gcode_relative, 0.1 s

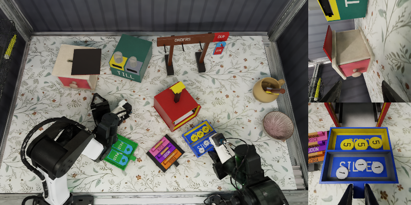R 170 -220 82, 59 36 -72, 52 -85 0, 15. L 384 213 58, 91 35 -23, -25 2 -97, 59. Camera 1 2 928, 40 -1 -92, -1 -100 1

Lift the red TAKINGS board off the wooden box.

T1 G91 G1 X0.6 Y-1.3 Z-3.6 A0.0 B0.4 C-0.2 S0.0
T2 G91 G1 X6.7 Y-1.4 Z4.3 A-0.3 B-1.2 C-0.3 S59.9
